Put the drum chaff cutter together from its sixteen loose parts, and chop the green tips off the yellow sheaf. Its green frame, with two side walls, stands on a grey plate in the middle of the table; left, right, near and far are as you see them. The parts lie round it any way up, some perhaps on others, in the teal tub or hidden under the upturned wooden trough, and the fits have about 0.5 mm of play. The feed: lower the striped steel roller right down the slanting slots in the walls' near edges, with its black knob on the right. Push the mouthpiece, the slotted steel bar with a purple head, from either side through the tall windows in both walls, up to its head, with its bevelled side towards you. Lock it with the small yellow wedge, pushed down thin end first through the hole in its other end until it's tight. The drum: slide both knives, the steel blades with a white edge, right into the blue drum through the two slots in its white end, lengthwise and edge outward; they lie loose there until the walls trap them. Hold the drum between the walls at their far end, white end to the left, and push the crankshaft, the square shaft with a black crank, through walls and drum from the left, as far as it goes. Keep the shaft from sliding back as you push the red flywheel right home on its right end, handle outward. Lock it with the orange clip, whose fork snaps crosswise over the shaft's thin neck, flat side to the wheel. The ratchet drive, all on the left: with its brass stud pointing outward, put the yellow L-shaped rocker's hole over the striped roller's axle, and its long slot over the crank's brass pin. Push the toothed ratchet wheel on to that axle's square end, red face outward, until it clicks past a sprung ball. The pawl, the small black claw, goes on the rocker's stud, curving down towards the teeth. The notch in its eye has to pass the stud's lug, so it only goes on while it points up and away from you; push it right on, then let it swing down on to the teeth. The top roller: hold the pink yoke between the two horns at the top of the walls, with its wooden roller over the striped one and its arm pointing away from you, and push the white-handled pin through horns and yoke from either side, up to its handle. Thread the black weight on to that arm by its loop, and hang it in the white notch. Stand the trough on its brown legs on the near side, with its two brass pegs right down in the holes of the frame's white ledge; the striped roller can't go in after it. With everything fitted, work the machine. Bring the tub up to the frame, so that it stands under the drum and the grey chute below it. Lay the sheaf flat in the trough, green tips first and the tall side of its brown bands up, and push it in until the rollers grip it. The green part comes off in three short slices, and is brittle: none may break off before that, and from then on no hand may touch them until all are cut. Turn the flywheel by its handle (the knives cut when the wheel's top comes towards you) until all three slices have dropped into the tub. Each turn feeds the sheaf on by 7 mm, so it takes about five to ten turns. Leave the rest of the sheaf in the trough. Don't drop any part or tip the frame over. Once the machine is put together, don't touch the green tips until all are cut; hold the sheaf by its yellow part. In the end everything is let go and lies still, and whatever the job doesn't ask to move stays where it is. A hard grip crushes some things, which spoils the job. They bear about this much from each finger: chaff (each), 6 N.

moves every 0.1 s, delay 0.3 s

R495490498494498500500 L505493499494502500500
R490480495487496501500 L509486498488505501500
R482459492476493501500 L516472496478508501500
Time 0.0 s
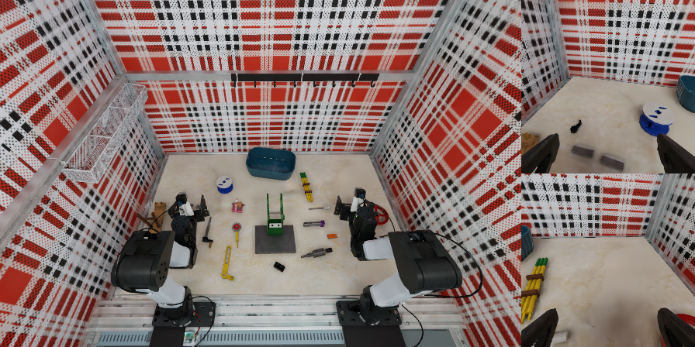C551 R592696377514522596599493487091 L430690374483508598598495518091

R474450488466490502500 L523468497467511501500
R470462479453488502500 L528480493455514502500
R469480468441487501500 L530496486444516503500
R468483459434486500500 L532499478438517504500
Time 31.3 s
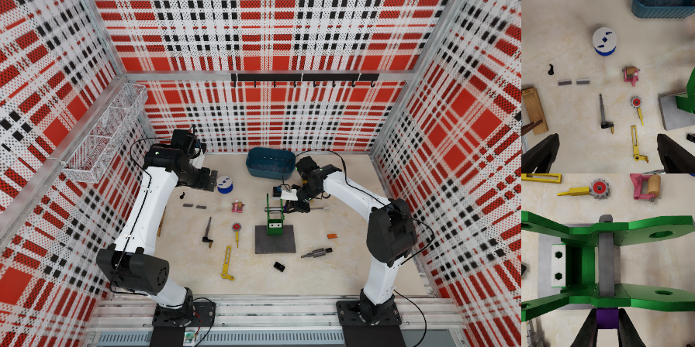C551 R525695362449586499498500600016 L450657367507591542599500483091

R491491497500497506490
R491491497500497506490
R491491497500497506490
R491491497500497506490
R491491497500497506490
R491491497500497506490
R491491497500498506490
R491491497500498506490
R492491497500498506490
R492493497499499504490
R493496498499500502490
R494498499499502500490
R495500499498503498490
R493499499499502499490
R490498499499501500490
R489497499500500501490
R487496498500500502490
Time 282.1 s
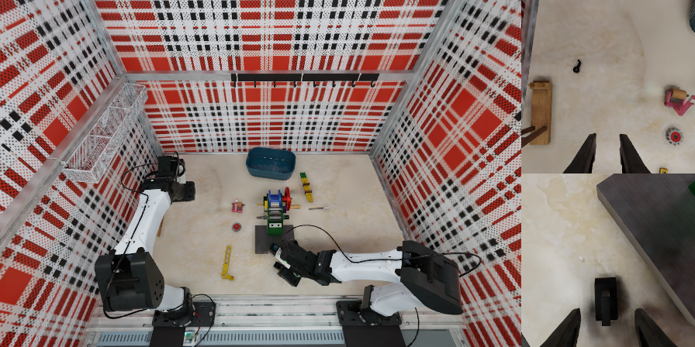C551 R519722315458587528555500583049 L430679371495585552600500509022

hold
hold
R500502499
R501502499
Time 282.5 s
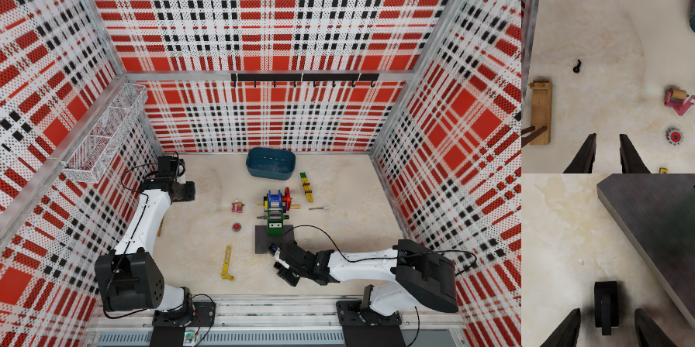C551 R519722316458586528555500584049 L430679371495585552600500509022

R501502499
hold
hold
R500502499
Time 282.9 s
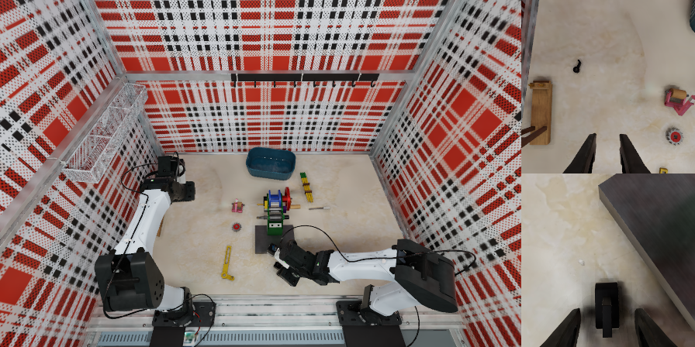C551 R519722316458586528554499584049 L430679371495585552600500509022

R500504499
R500503499
hold
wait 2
R499500500500500500461
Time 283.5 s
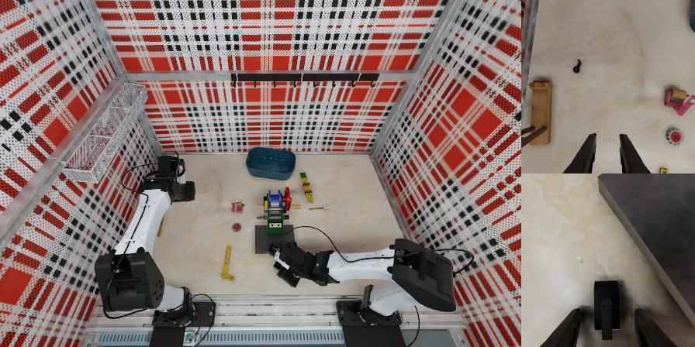C551 R519723316458587527554499584049 L430679371495585552600500509022

R499500500500500500461
R499500500500500500478
R499500500500501500490
R500500500500501500490
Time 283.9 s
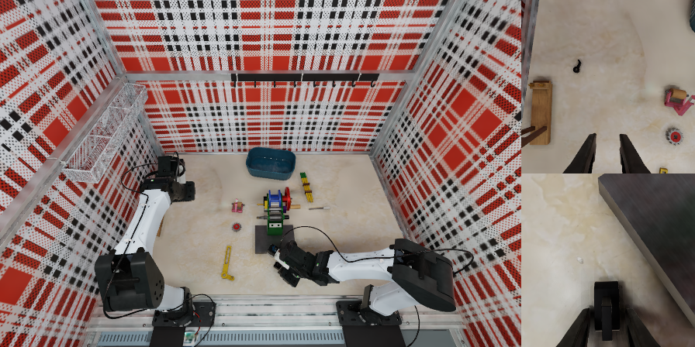C551 R519723316458586527554499584020 L430679371495585552600500509022

R500500500500501500490
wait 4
R500491500
R500483500
R504468503500503500490
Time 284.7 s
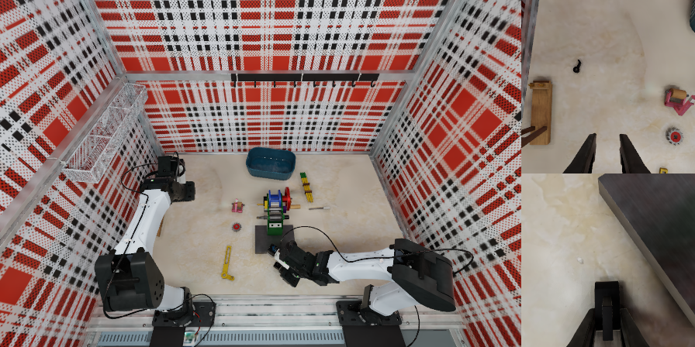C551 R519723316458586527554500584020 L430679371495585552600500509022

R507454508501507501490
R515447518502517503490
R526450525502526502490
R539465530501534499490
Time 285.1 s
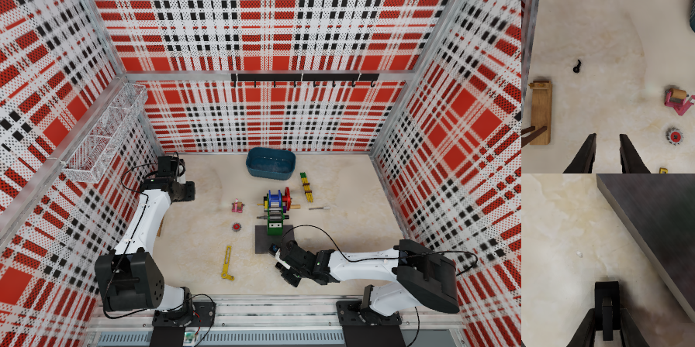C551 R520719315460588527555500583020 L430679371495585552600500509022

R545476531500537498490
R545483531500538498490
R544484532501539499490
R541485533503539500490
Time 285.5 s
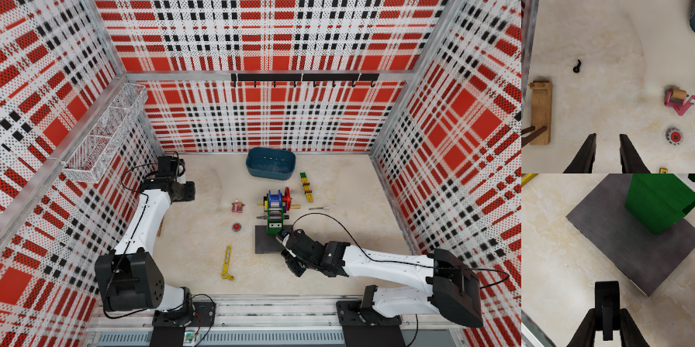C551 R528707323467587537576501565020 L430679371495585552600500509022

R540487533504539501490
R540493534505539501490
R541498534504539501490
R541507534504538500490
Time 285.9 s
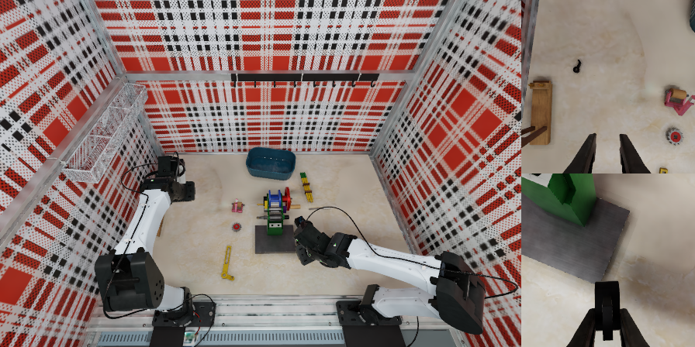C551 R542707332487588545596500528020 L430679371495585552600500509022

R540513534504538500490
R531521529505531500490
R523527524506524500490
R513525516507514500490
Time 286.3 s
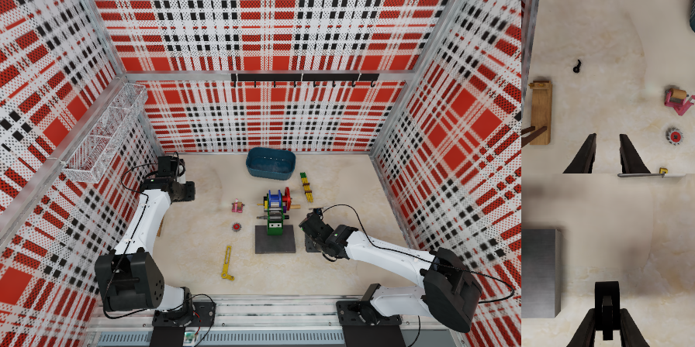C551 R555713341506589545599498490020 L430679371495585552600500509022

R507520512507508500490
R503507511507505501490
R502498512507503501490
R503494510506503500490
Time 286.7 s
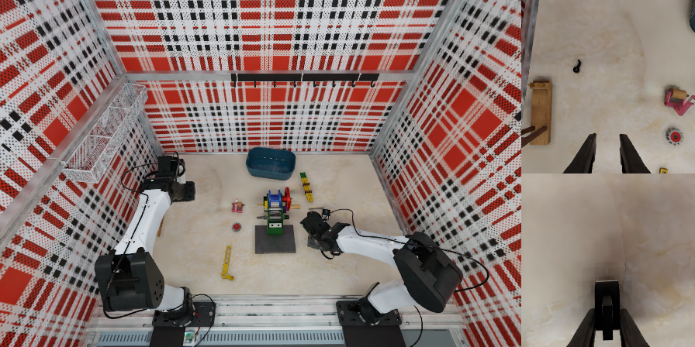C551 R559723343512589544597498476020 L430679371495585552600500509022

R505495506504502498490
R506496504503502498490
R506496504503502497490
R506496503503502498490
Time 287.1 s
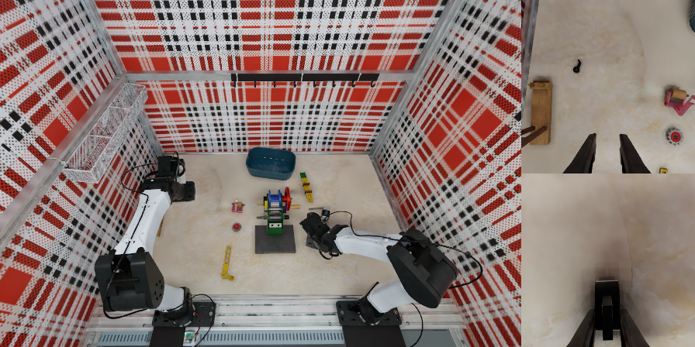C551 R558723345511588546597501475020 L430679371495585552600500509022

R504497502502501498490
R503498501
R501498501
hold
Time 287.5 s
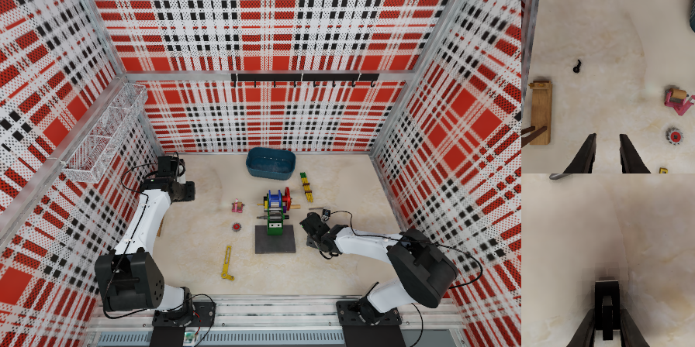C551 R559722345513587548597499474020 L430679371495585552600500509022

hold
hold
R499501500
R499504500
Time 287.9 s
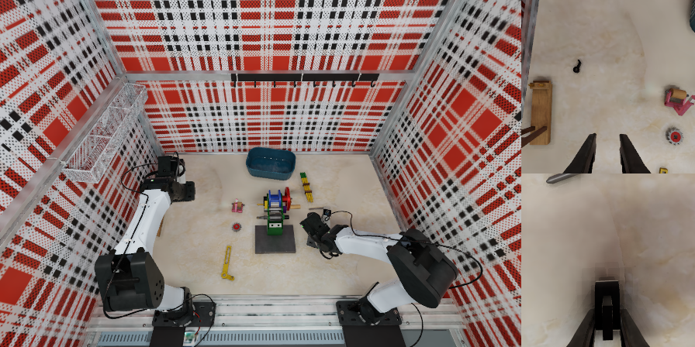C551 R559722346514587548596499474020 L430679371495585552600500509022

R499506500
R499509500
R499508500
R499507500
R500506499
R500505499
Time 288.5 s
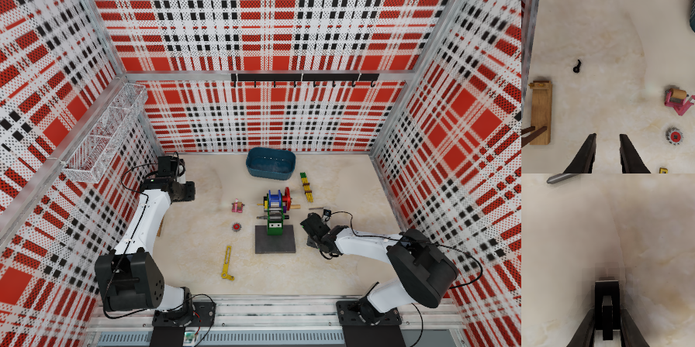C551 R559723346513586549596500474020 L430679371495585552600500509022

R500506499
R500505499
R500505499
R500503499
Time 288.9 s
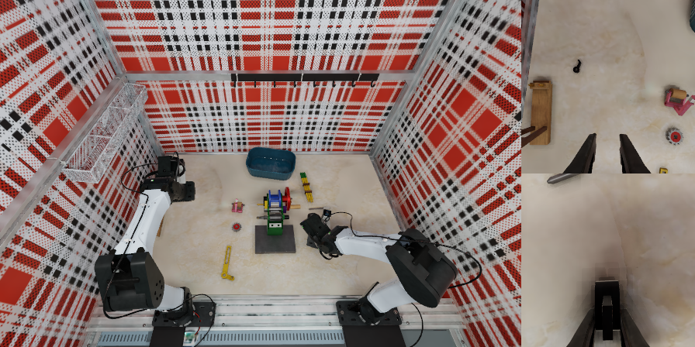C551 R559723346513586549596500474020 L430679371495585552600500509022

R500503498
R500503498
R500503497
R500503497
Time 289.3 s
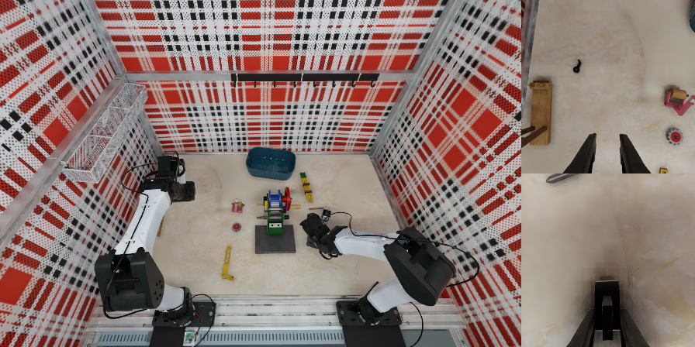C551 R559723346513586549596500473020 L430679371495585552600500509022

R500503497
R500500500500500500490
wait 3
R500500500500500500520 L509505489497501499500
R500500500500500500520 L517511478493503499500
R500500500500500500515 L530521456487504499510
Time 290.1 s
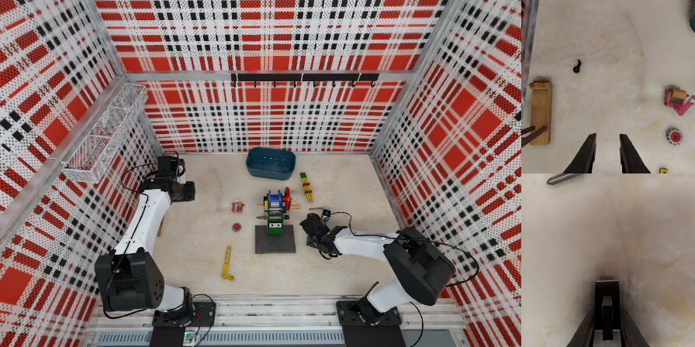C551 R559723347514586550596500473020 L430679371495585552600500509022

L541528438482505499510
R498493496 L545531426478504500513
R497486492 L543532423477503500507
R498472488 L540534422476501501511
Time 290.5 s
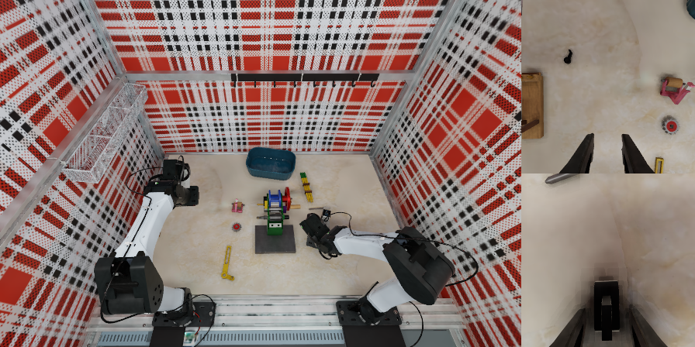C551 R559724346514586549596500473039 L441685360499590543600500502033

R499458487501499501500 L538535420475500501507
R512444504502497501500 L537534420475500501507
R526436519502496501500 L536532421475499502500
R539437530500493499500 L528537434479498502500
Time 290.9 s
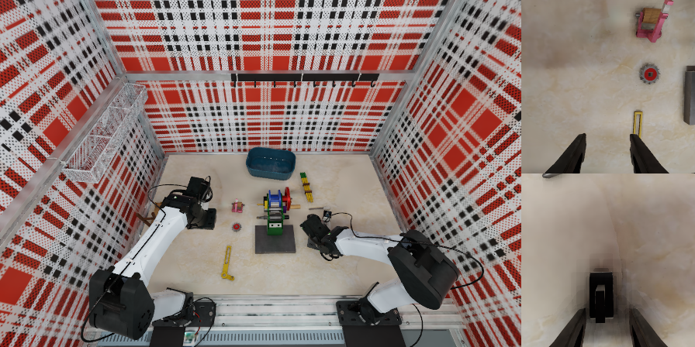C551 R560719343514586548597499474039 L455694341502597525600499493044

R542441531499489498500 L520542447483496501500
R539446531498485498500 L508541468488494501500
R537449532498482499500 L503535485493494501500
R537450536499481500500 L503520496498496500500
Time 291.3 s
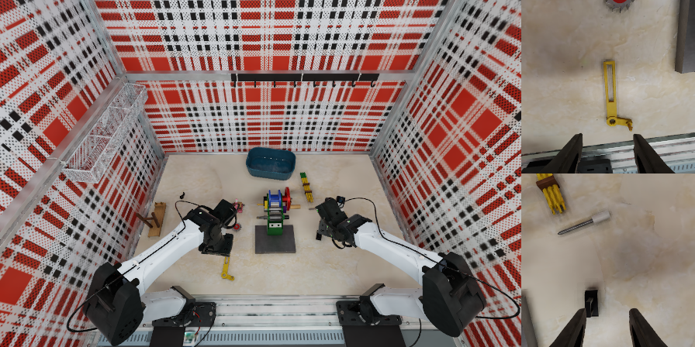C551 R571700353514584552596502471039 L466705320501600504599499488047

R537454539499479500500 L503510498
R529467533498480500500 L501504497
R520476527499481500500 L499503495
R505485515500484501500 L497503493497499501500
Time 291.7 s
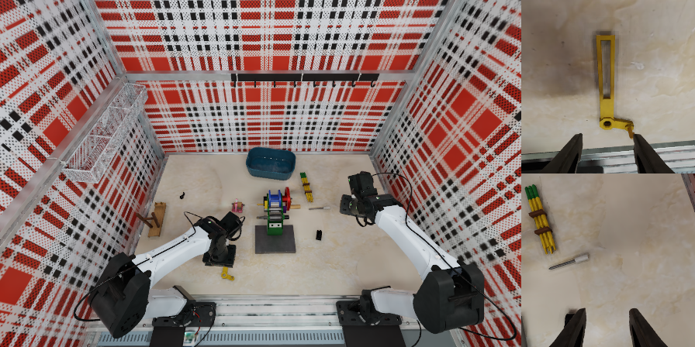C551 R588684365511584553598501478039 L467713318501600501600499492047

R496489507501488502500 L497503493497499502500
R492490503502492502500 L497503493497500502500
R492489503502494502500 L497502494
R494489504503496502500 L497502495
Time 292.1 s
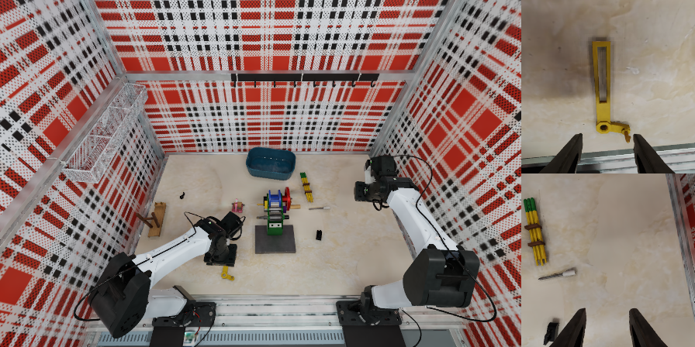C551 R595681371506586551599499490039 L467713318502600501600498493047

R495488505503497502500 L497501496
R496490505503498502500 L498501497
R497493503
R499497501
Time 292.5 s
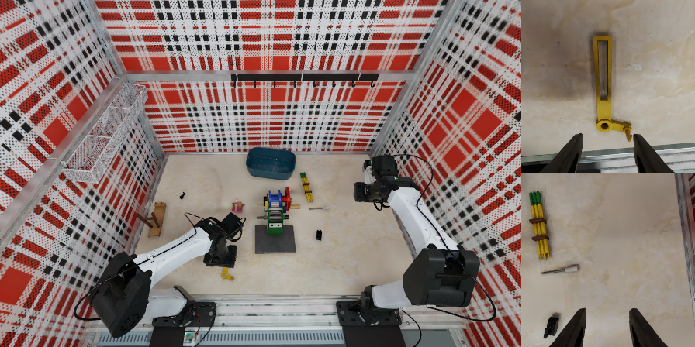C551 R594680371504586551600500493039 L467713317501600500600499493047

hold
hold
hold
hold
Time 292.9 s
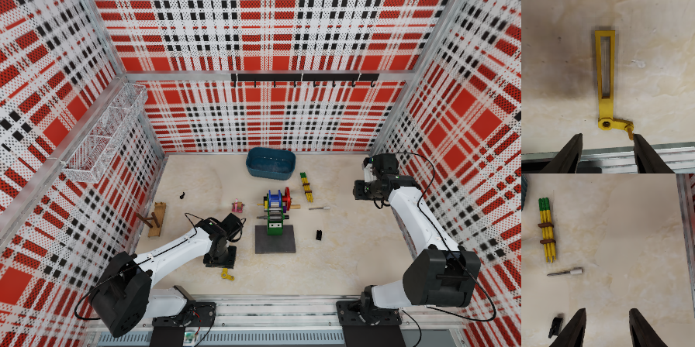C551 R593679372502585552600501495039 L467713316500600499600499493047

L500508502
L499515503
L499517504
L502515507
L504511509504500497500
L504510510504500497500
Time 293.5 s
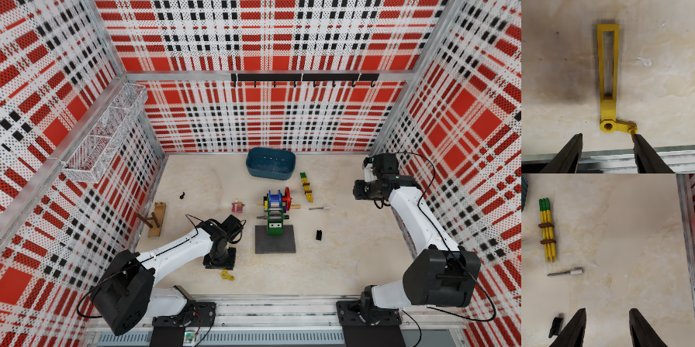C551 R594679372502585553600501495039 L466717315498600496600501493047

L503510509503500498500
L503507509503500498500
L503506508503500498500
L502507508503500498500
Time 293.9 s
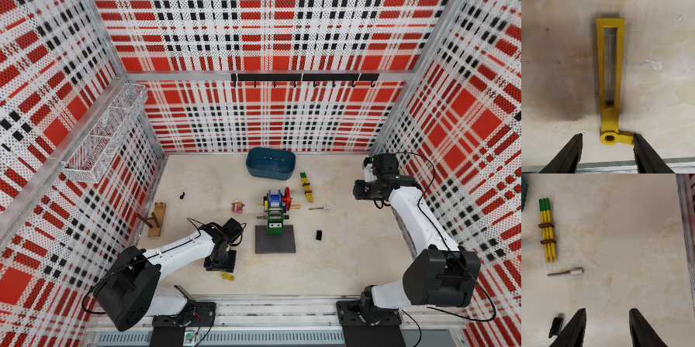C551 R594679372502585553600501495039 L466721315499600497600501493047

L502508507
L502506507
L502503507
L502500507
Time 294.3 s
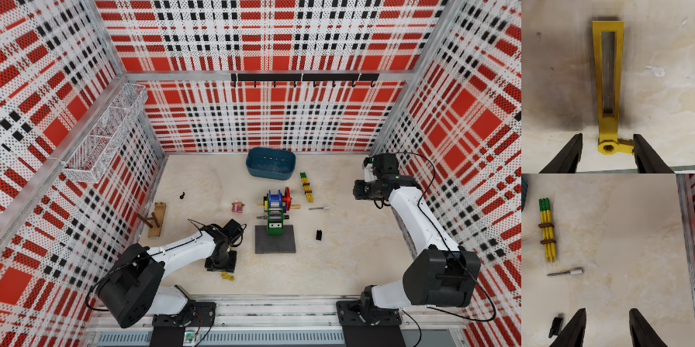C551 R594679372502585553600501495039 L466723315499600497600501493047

L501500507
L501500506
L501500506
L501500505
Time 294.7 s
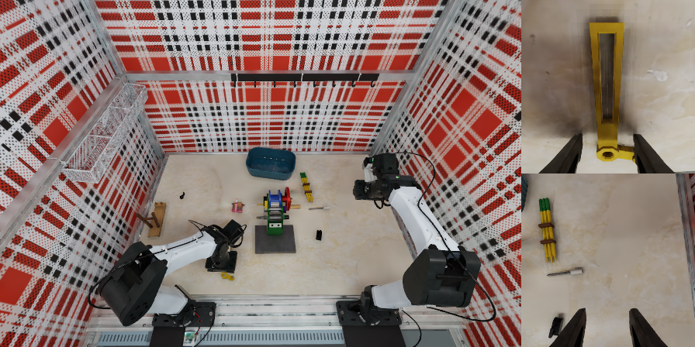C551 R594679372502585553600501495039 L466724316500600498600500493047

L500500503
hold
hold
hold
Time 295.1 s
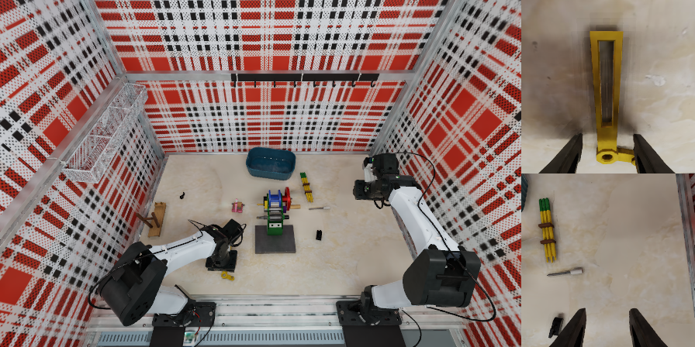C551 R594679372502585553600501495039 L467724317501600499600499493047

L500502500
L500504500
L499504500
L499502500
hold
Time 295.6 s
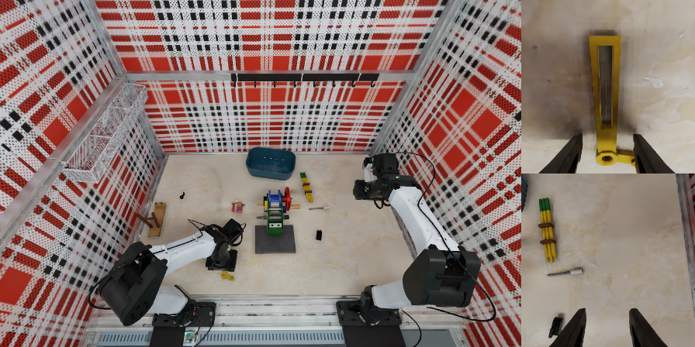C551 R594679372502585553600501495039 L467724317501600500600499493047

hold
hold
L500500500500500500460
L500500500500500500460
L500500500500500500478
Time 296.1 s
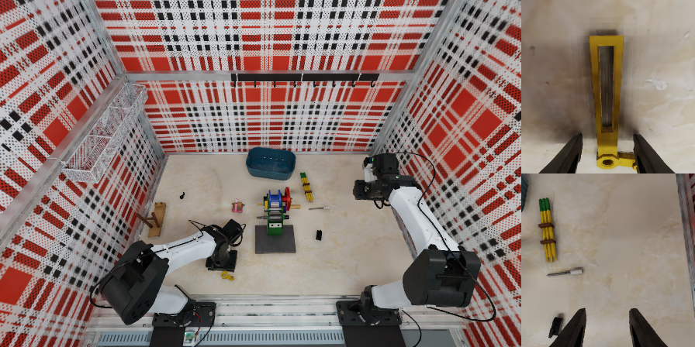C551 R594679372502585553600501495039 L466725317501600500600499493039

L500500500500500500491
L500500500500500500491
L500500500500500500491
hold
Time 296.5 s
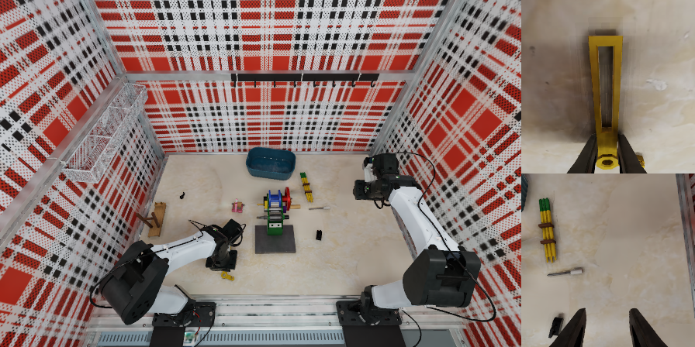C551 R594679372502585553600501495039 L466725317501600500600499493018

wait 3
L500491499
L501483499
L503470503501498495490
L506459509503496490490
L510463516504492480490
L512473519505490473490
L515482520505490468490
L520485522507492464490
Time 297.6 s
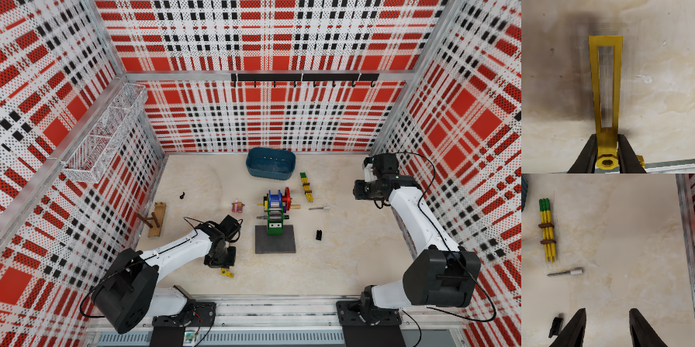C551 R594679372502585553600501495039 L467716320508600504600492498018

L525484525509495461490
L528480529512497459490
L530477533515500458490
L531474535517502457490
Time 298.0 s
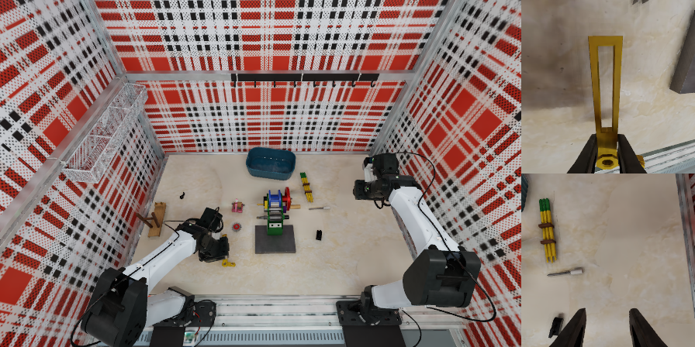C551 R594679372502585553600501495039 L468713326539591511590459514018

L531472537519505457490
L530470538521507457490
L529466539525510458490
L528462540527512459490
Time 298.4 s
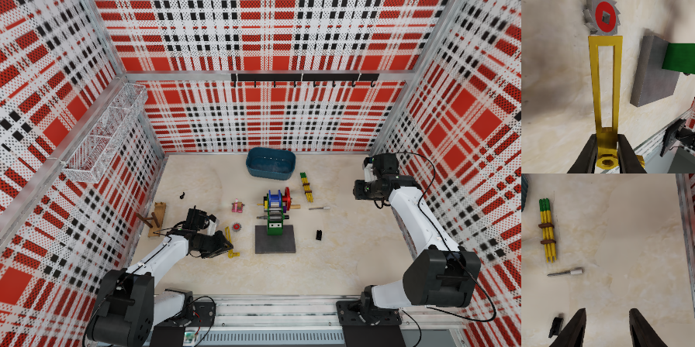C551 R594679372502585553600501495039 L473712335569570521569429513018

L527458541531515461490
L525455542533518463490
L524453540537522468490
L524450540540526471490
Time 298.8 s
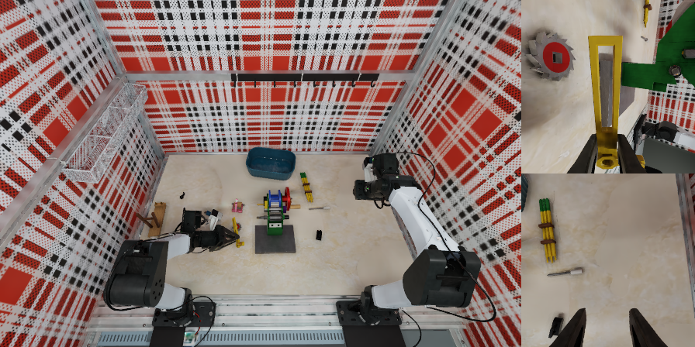C551 R594679372502585553600501495039 L479710344587542525543410501018

L526449540542527478490
L528451535542529483490
L528460519534523489490
L523470501523516494490
